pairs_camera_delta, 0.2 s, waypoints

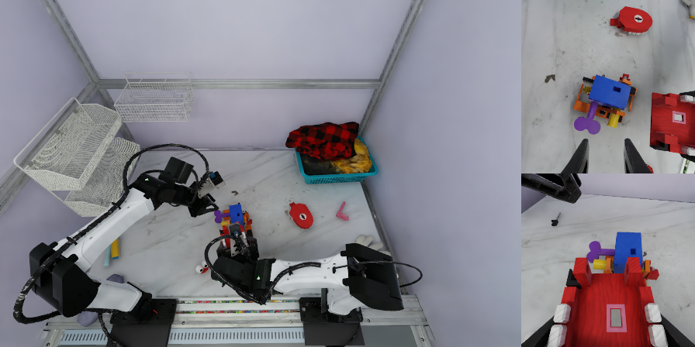R -87 227 752, -30 -35 89, 95 -22 24, 80. L -160 106 768, 56 31 76, 47 64 -61, 30. Camera 883, 1 -62 -79

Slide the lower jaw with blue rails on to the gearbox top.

R: position x=+23 y=+26 z=+10 rotation rx=+1.5 ry=+6.1 rz=+3.9 grip=-42 | L: position x=-3 y=+23 z=+22 rotation rx=+8.7 ry=+17.2 rz=-4.4 grip=+1
